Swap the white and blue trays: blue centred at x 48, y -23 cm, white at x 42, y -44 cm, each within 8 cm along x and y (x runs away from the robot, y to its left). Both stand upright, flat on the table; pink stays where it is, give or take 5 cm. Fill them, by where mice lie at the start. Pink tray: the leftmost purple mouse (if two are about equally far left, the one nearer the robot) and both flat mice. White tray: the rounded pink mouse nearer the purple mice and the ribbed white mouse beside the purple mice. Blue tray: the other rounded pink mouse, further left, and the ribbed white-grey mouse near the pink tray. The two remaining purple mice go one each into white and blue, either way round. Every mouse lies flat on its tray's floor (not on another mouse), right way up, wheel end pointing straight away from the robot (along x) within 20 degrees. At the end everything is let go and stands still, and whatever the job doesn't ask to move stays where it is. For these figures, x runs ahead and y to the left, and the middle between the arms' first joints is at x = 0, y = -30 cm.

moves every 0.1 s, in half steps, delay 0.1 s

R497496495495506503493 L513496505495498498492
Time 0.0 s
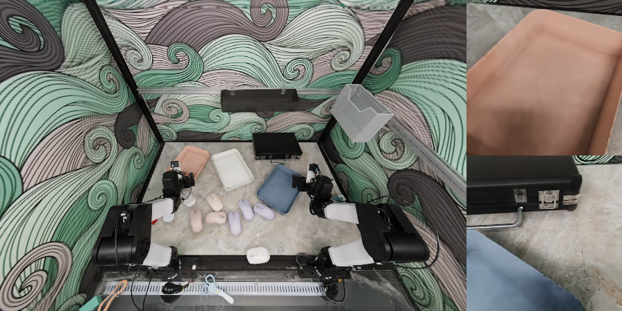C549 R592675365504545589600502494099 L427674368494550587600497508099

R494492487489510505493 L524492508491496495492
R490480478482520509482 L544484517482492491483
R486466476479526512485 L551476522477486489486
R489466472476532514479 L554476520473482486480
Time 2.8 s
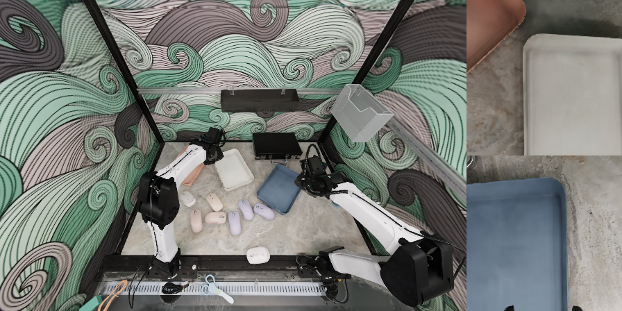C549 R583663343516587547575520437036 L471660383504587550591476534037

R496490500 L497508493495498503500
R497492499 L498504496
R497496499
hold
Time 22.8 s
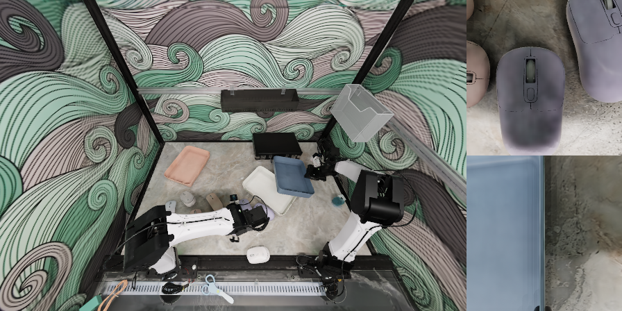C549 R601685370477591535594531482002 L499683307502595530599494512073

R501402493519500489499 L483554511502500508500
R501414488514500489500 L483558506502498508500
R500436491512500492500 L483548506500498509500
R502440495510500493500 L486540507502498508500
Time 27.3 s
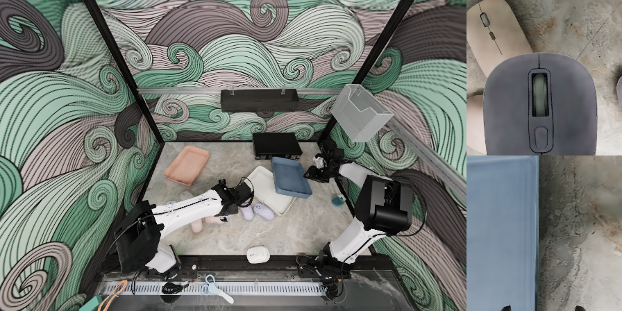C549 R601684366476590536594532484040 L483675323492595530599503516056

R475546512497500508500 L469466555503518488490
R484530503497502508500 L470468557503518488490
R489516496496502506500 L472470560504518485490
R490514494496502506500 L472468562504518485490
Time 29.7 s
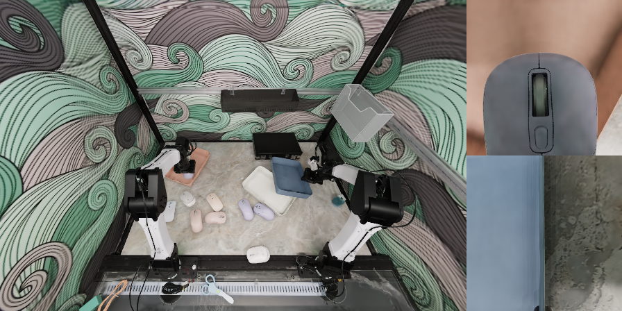C549 R598691368472589535592535483003 L432681377497597524600502502056

L506462544513508489490
L505462547514508489490
L503464543513508489490
L505466538514508491490
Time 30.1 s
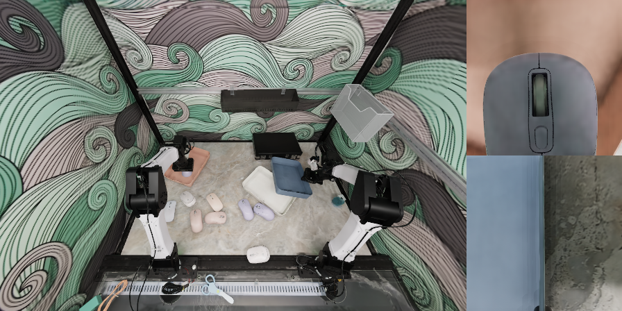C549 R598691368472589535592535483003 L430681380498597524600502501056

L508464540514508491490
L508464540514506491490
L508462540515506490490
L510462535514506491490
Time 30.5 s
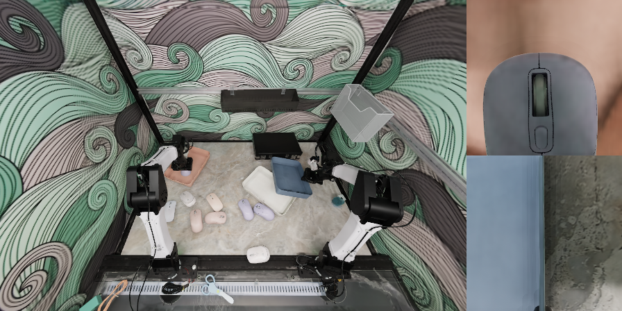C549 R598691368472589535592535483003 L428682382498597524600502500056

L513462531514506491490
L517460530514506491490
L518460529515506490490
L518460527515506490490
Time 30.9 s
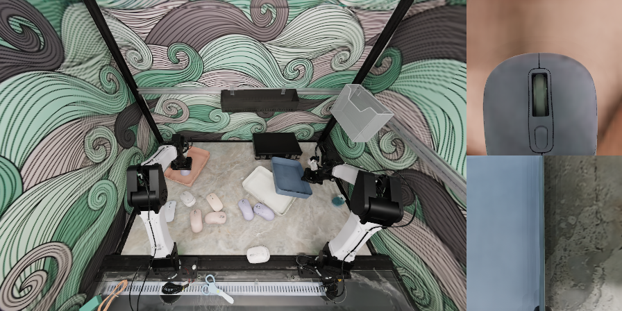C549 R598691368472589535592535483003 L427682383498597524600502500056

L518460527515504490490
L515462526514504491490
L510468520511502495490
L506478513507502497490
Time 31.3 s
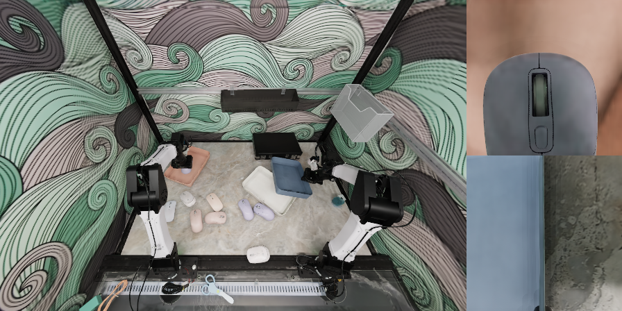C549 R598691368472589535592535483003 L428679385502596527600499498056

L504486505
L501490502
L499490503
L499490503
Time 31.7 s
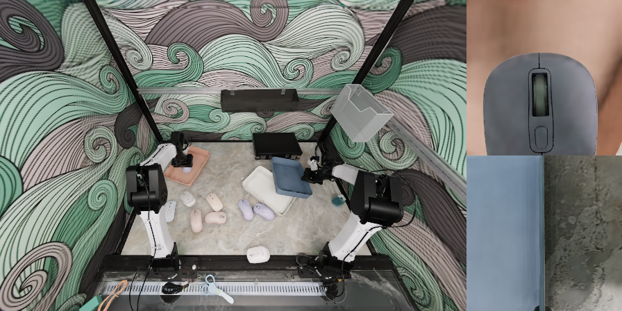C549 R598691368472590535592535483003 L429679386503596528600497497056

L499490503
L499490503
L499492503
L500496500
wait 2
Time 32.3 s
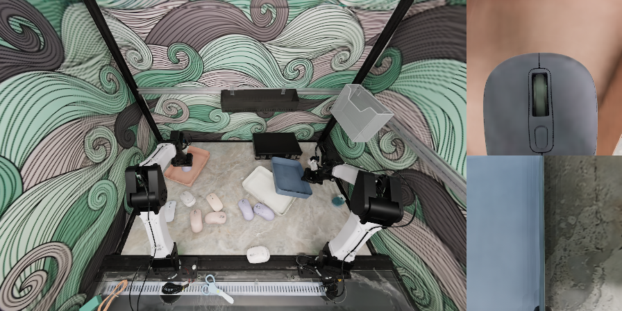C549 R598691368472590535592535483003 L429677386503596529600497497056

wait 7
R502486499501500497498 L501516497
R502472499505498496498 L498530496
R501448497507498492498 L498544496
R501426497512498488498 L500550496
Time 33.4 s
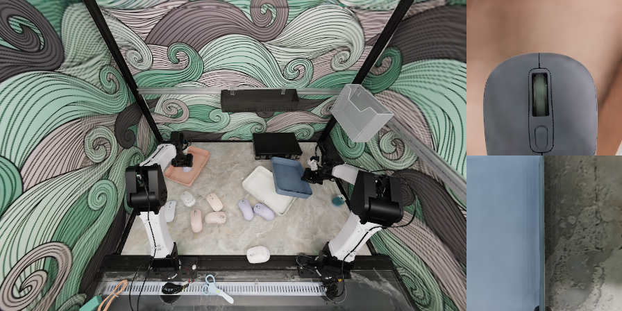C549 R598691368473590535592535483003 L429679386503595530600497497056

R498406501515498486498 L498550501
R497396508521498488498 L498554501
R499396512522498490498 L498556501
R501404515520500490498 L498558501
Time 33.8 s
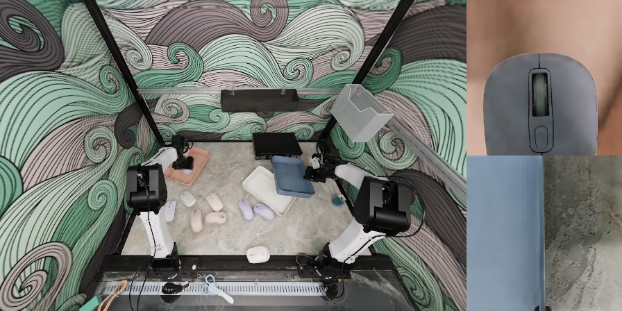C549 R598682366479591537595528485003 L429683386503595531600497497056

R499412516519500493498 L497556499
R496432515516500497498 L497550499
R497438512516500497498 L497554495493502499490
R498438514517498498498 L498554492491502500490
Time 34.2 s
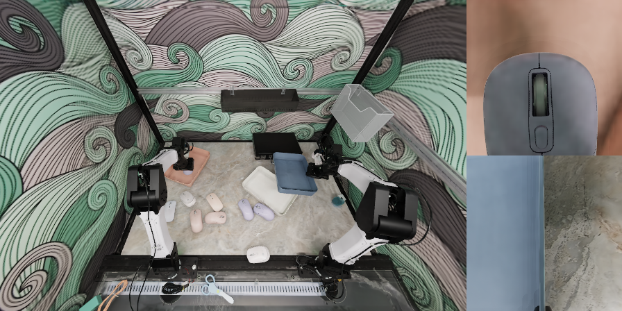C549 R598675366483590540596524486003 L429685387503594533600497497056

R496434515519498498498 L498556492491500500490
R496432520519498498498 L497556490491500500490
R496432520519498498498 L497554490491500500490
R496434520519498498498 L497554490491500500490
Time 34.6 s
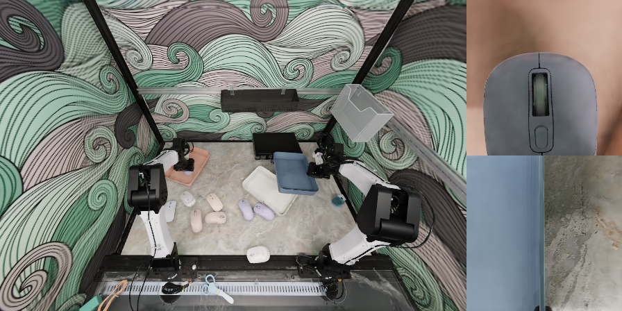C549 R599672365485590540596523486003 L429688387503594534600498497056

R497434517519500498498 L498552492491500500490
R497440517520500499498 L497550490489500501490
R495444518518500500498 L497548490488500499490
R495450518516500501498 L498546487488500499490
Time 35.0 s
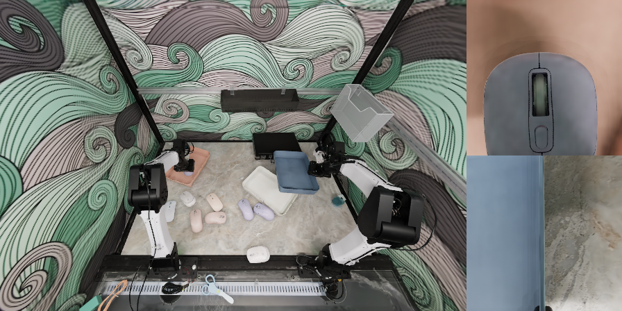C549 R599670365486590541597521487003 L429689387503594534600498497056

R496452520516500501498 L499542489491500500514
R496452520516500501498 L497540490491500500508
R496452520516500501498 L497540488491500500505
R495458518516500501498 L498540487488500499500
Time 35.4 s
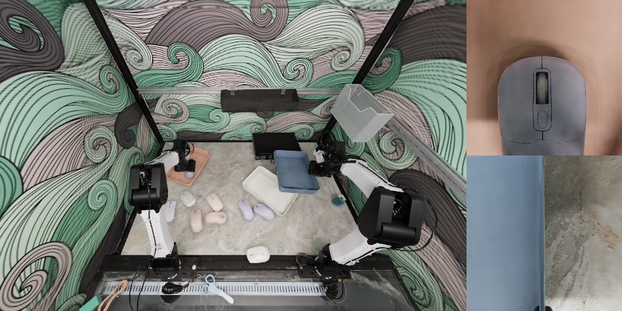C549 R599668366486589543597521487003 L429690387503594534600498496065

R495470513512500503498 L498530487491500500500
R495488509506500504498 L498514492
R496498506 L497500495
R498500505 L496496497
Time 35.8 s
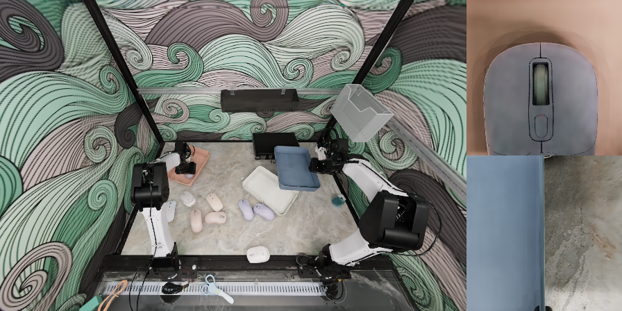C549 R599664367487587547597521489003 L429695386504595530600497496064

R500502504 L499498498
R499502503 L499496498
R501504502
R502506499
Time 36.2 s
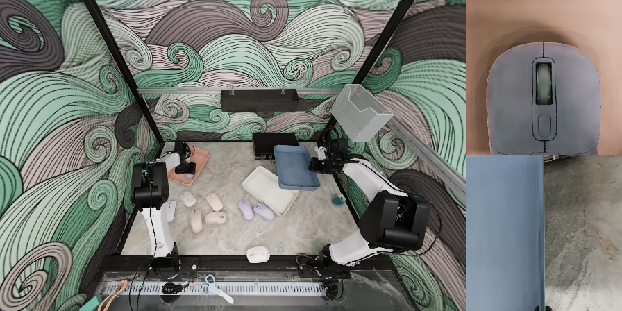C549 R598663368485586548597523489003 L429695386503595530600497496064

R502506499
R502506499
R502506499 L501496502
R502506499 L501496502
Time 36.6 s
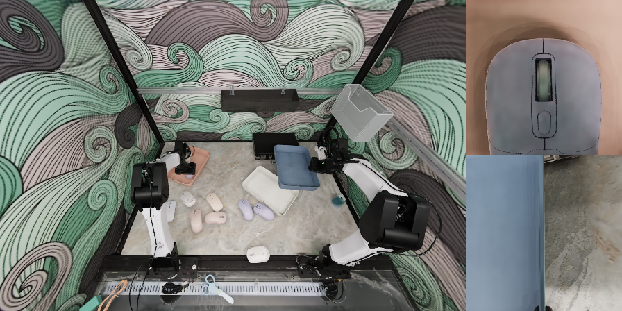C549 R598663368485586548597523489003 L429695385503596529600497497064

R502506499 L501496502
R486506503 L501472502
R471504505 L501448502
R449504509 L500418504
R437504513 L501390511506500499500
R448504512498506496498 L501394511509500500500
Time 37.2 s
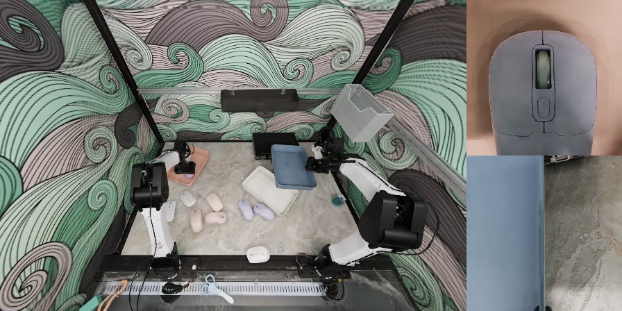C549 R592663369483586548597524491003 L429691385504596527600497497064

R447504515498508496498 L500406496
R444500518500512496498 L497424479
R433498522500510496498 L493438459500498500500
R428498522500510496498 L487442446
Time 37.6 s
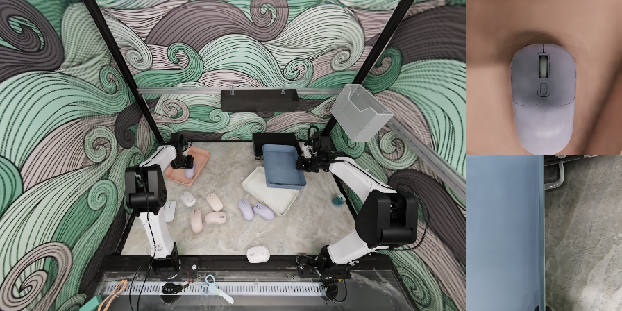C549 R581663371483587547597524491002 L429679384503596529600498497064

R430498521502512495498 L484456430503496501500
R433498522502514495498 L482476418
R433498522502514495498 L482494418500496500506
R432496524502514495498 L482500422502498499506
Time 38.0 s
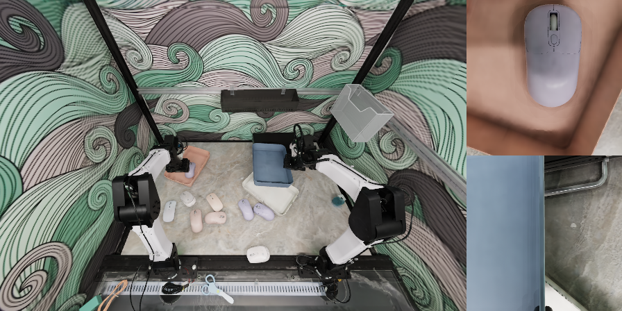C549 R566663373483587547597524490003 L426674372503596528600498499065

R431496522502514495498 L482498431506498499506
R432498520500514496498 L484494435509498500500
R435502516499514494498 L486494435511500499500
R436504515499514494498 L486494435511500499500
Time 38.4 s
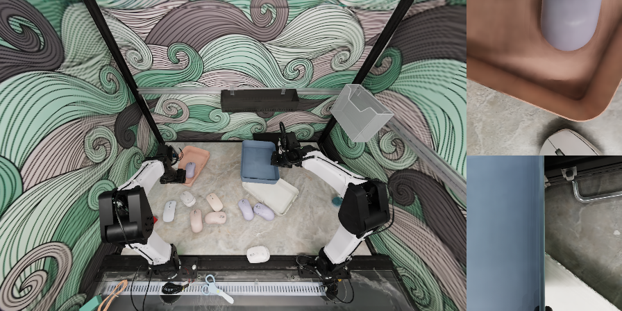C549 R552662377483586548596525489003 L423675357502597526600498501072

R435504514498514492498 L486498435509500500500
R435504514498514492498 L486498435508500498500
R435502514498512492498 L486500435508500498505
R437504513498512492498 L486502434506500499505
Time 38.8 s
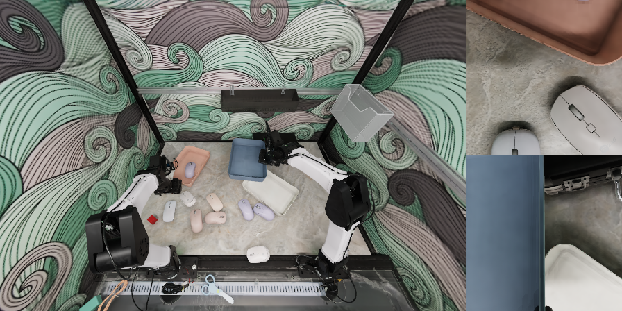C549 R538662380484586549596525487003 L420676344501596527600498503073

R439506512498512492498 L487502433506500499500
R439506512498514492498 L488504430
R443508510497512490498 L491506431
R453508508497512490498 L494506438
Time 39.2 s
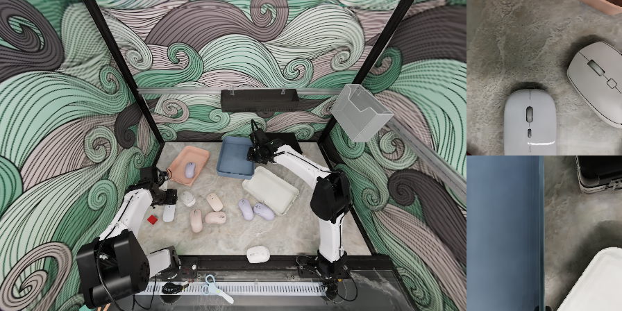C549 R524661383484586549595526485003 L416676331500596529600499506077

R467508505497512488498 L498506450501504497500
R491510500498512487498 L502504468
R497510499498510487498 L505504473
R499510498498508487498 L504504476
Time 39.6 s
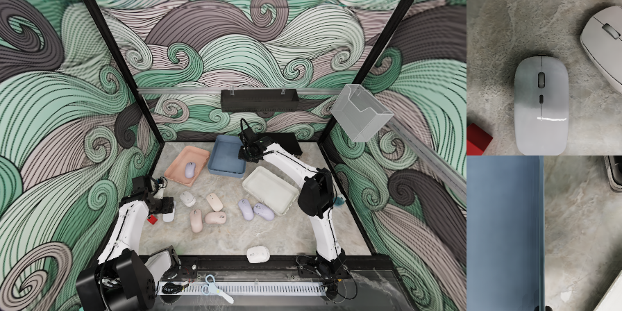C549 R515661385485586549595527483003 L415677324499595530600499507077

R493508503501508488498 L503506474
R490508503501506488498 L504504476
R493510499499506489498 L506504479
R496508500499506489498 L505504482
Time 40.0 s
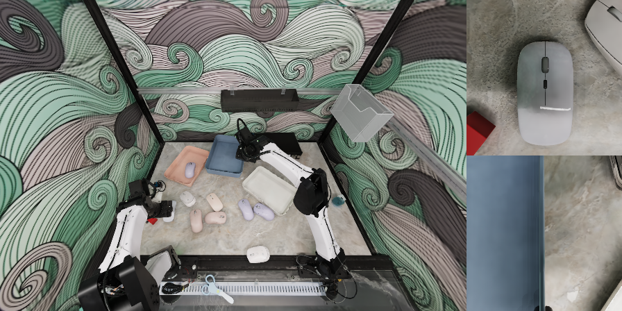C549 R512661385486586549595526482003 L414677320499595530600499506077

R498508501501506488498 L505504482501502497500
R498508501501506488498 L505504482
R504510498501506488498 L505502488
R508510498501506488498 L506502495
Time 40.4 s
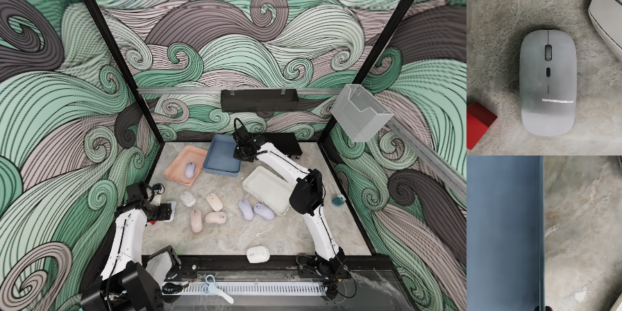C549 R510661386486586548595526481003 L413677317499595530600499506077

R513510498501506488498 L506502499
R513508500501506488498 L506502499
R512508501502504490498 L506502499
R512508501502504490498 L506502499
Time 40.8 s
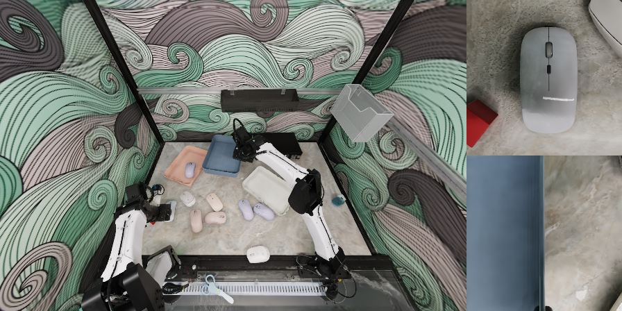C549 R510661385487587548595525480003 L413677317499595530600499506077

R511508499502504490498 L506502499
R508508498501502493498 L504502500
R504508498
R504506498
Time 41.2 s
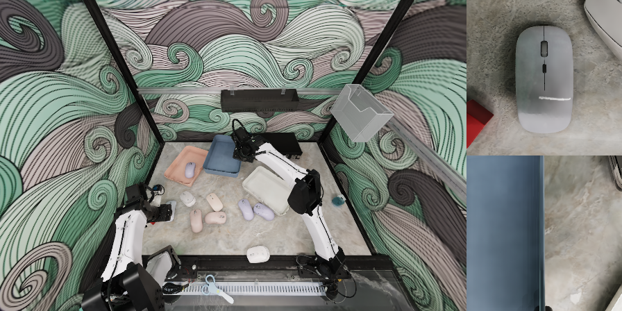C549 R511661386491586550595522479003 L414678316500595530600498505077

R502508499
R501508497
R502506499
hold
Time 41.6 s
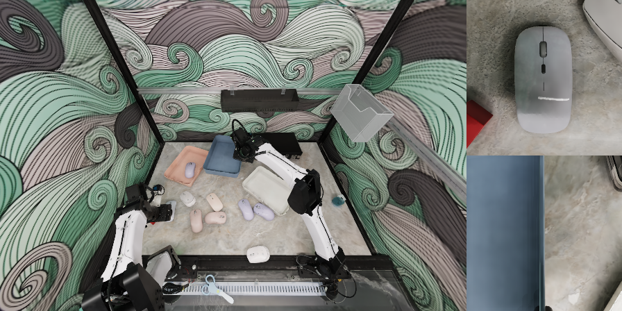C549 R511662385492587549595521479003 L414678316501595530600498505077

hold
R498496501
R498496501
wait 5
R500522500501500502505 L499510516
R501548502 L497520530500498500500
R503564501 L496532542
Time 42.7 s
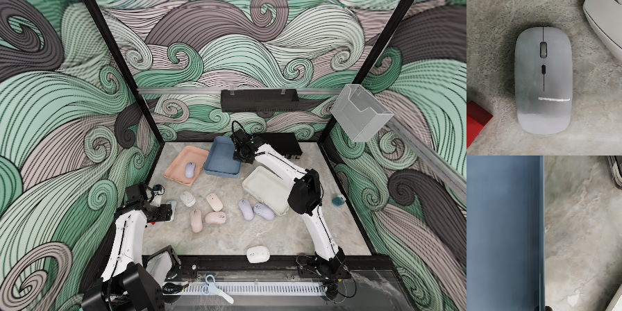C549 R511664386492587549595521479003 L414678317501595530600498505077

R496546506505500506500 L493536546
R490530516512500510500 L490538543504494503500
R489526519512500510500 L487540537504492505500
R488526517512500510500 L489542528504494505500
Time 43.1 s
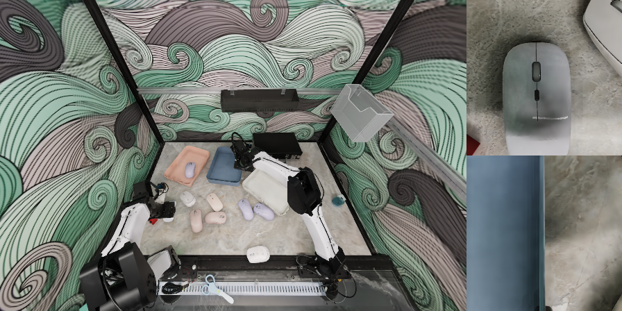C549 R513682383495589545596516478003 L415685322503596528600496505077

R490522516511500508500 L490540520504494505500
R491522513508500507500 L490532516504496505500
R491510513507500505500 L490520516504496505500
R492512511505500506500 L491516513504498505500
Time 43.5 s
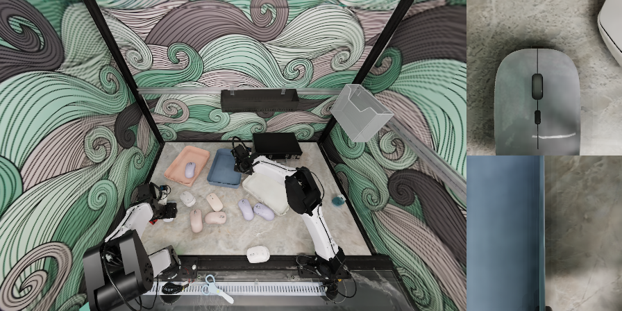C549 R512687384494588547596518478003 L415691323502596528600496506077

R495518507 L492516511504498505500
R497524504 L495518507
R497524504 L494516505
R495524504 L493514508
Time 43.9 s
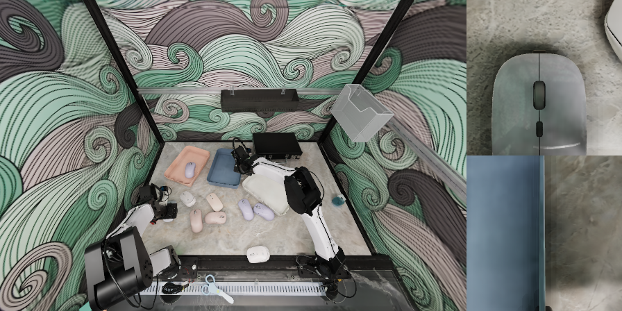C549 R512689385492587549595521479003 L414694324502595530600496506077

R499528503 L495514507
R498530501 L494516505
R500526500 L495512503
R498518501 L495508504
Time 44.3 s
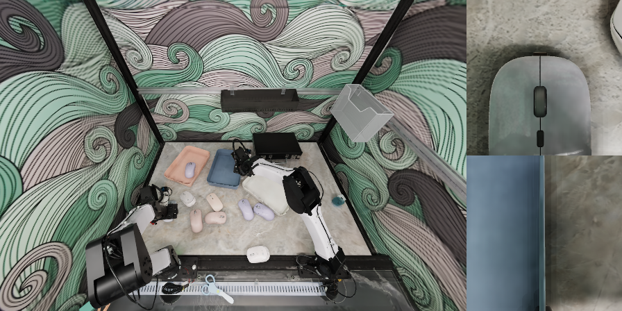C549 R511692385492586550595521479003 L414696324501595530600497506077

R498512501 L494504505
R498510501498500501522 L495504503499498503495
R500512500498500501522 L495506503498498501495
R501512497497500499514 L495506503498498501489
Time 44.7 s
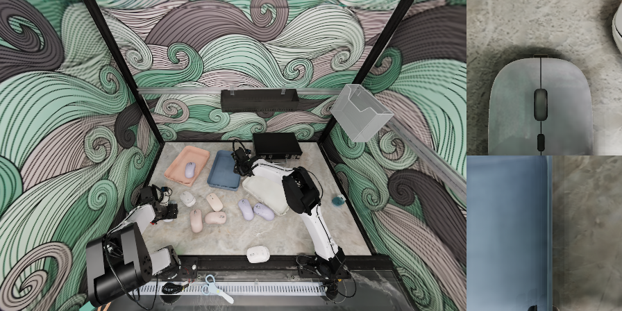C549 R511692386491586550595522479016 L414696325501595531600497506074

R503514496 L496504502498498501489
R504516494 L496500502501498502489
R505514496 L496498502501498502489
R505508496 L499498503501498502489
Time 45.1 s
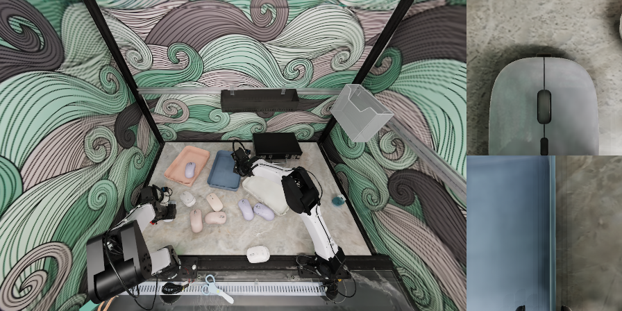C549 R511693386491586550595522479023 L414697325501595530600497507058

R503502496 L498498501500500500489
L500498500500500500495
L500498500500500500495
L501498502500500500495
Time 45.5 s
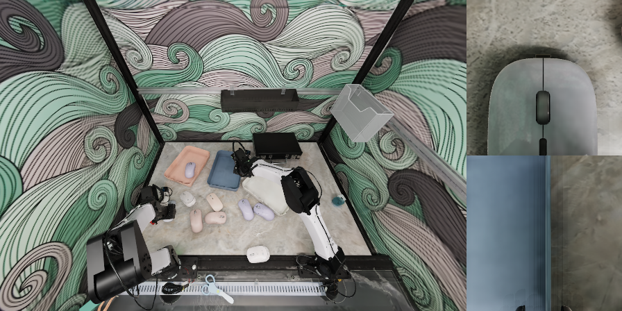C549 R511694385491587549595521479023 L414697325500595530600498507055

L500498500500500500505
R499496503
R499496503
R499496503
R499496503
R499496503
R499474503 L500474500
R499454503 L500452500
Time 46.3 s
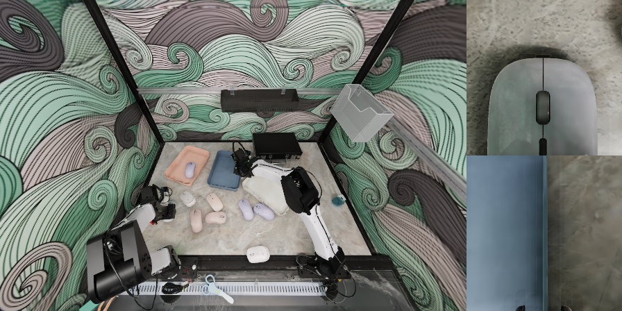C549 R511694385492587549595521479023 L414697324500595530600497507055

R498420501 L499420503
R502396499 L500402504
R509392496501496502500 L503412501
R515394490501494502500 L506428499494502496500
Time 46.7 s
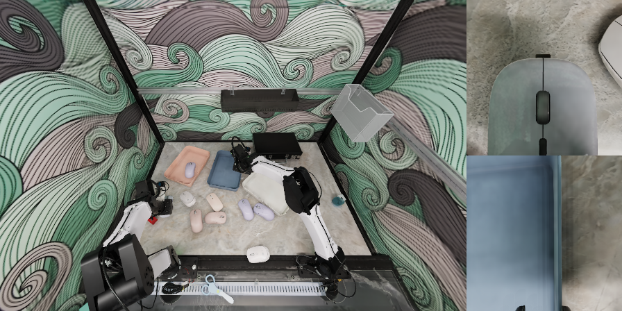C549 R510687386492587548596521479023 L413684327498594533600499507055

R528406484501484502500 L508450507491502495500
R538412486503474501500 L507458519491502495500
R557424484503464501500 L503466543494504496500
R566440477502458499500 L498472561495504498500
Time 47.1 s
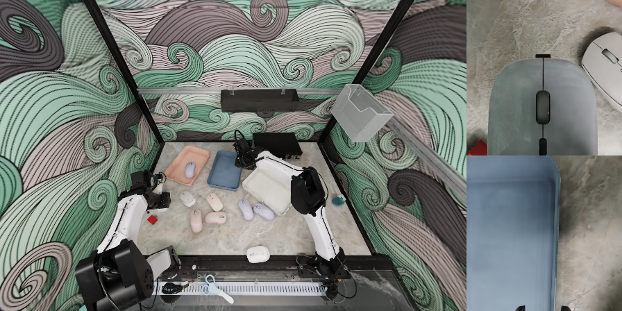C549 R514677385488588547597521485023 L413674330500595532600498506055

R567456474503452501500 L496480573
R562460477506448504500 L495486580499502498500
R558462478507446505505 L494492583500502500500
R555462480509444505505 L495496585500504500500
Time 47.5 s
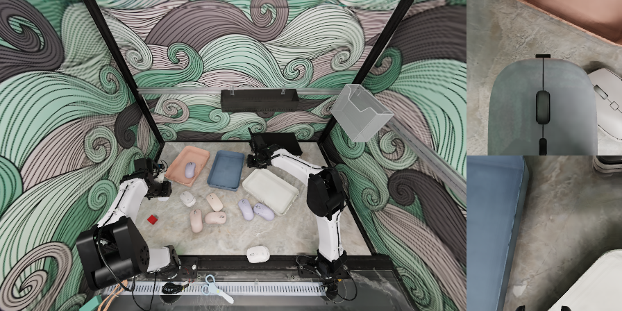C549 R527674381481590540598520501024 L413671342501595530600498503055

R555462480510444506500 L494498588
R553466476510444506500 L492500588502504499500
R554468474510442506500 L490504589
R554468469509442505500 L493508590503504501500
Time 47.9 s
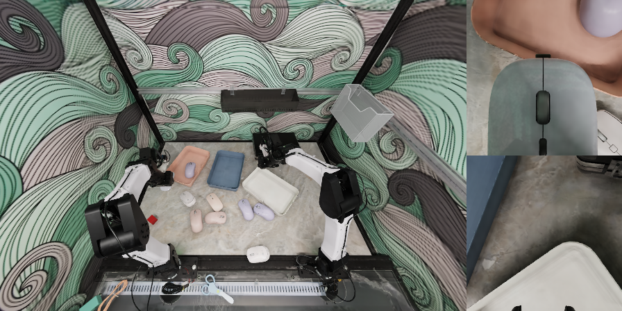C549 R538673380472589535595521522028 L412671355502596529600498501055

R557470466508442503500 L495512589
R556474459506442504500 L496514589502506499500
R553476459504444505500 L494514583
R545478456502448504500 L495516571
